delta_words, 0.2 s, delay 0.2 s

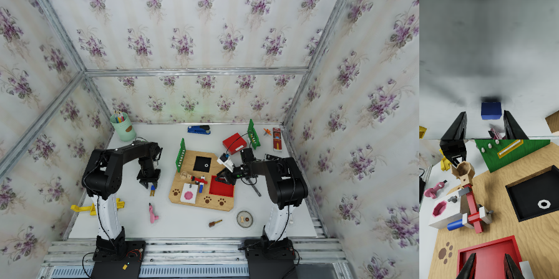R 45 825 441, -86 50 5, 29 40 87, 30. L -295 865 410, -1 95 -31, 100 1 0, 41. Camera 887, 0 77 64, 100 0 0

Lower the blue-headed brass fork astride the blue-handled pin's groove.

R right 0 close 1 L right 4 down 4 away 5 tipaway 2 cw 1 tipright 1 close 1
